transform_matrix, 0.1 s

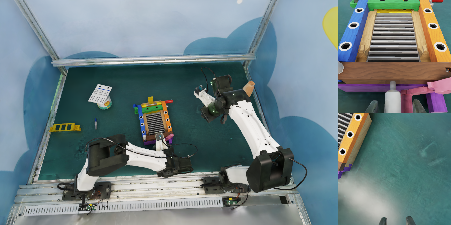R 270 -223 189, 34 24 -91, 57 -82 0, 18. L 193 -16 55, 86 14 -50, 18 -98 2, 35. Camera -196 -40 946, 54 -3 -84, -5 -100 0
right matrix: 0.747 0.570 0.343 0.270 0.516 -0.822 0.241 -0.223 0.419 -0.003 -0.908 0.189; gripper: 0.018
left matrix: 0.487 0.175 0.856 0.193 0.105 -0.984 0.142 -0.016 0.867 0.021 -0.498 0.055; gripper: 0.035

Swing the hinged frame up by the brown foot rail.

right matrix: 0.747 0.569 0.344 0.271 0.516 -0.822 0.241 -0.223 0.420 -0.003 -0.908 0.189
left matrix: 0.487 0.174 0.856 0.200 0.098 -0.985 0.144 -0.013 0.868 0.014 -0.497 0.051
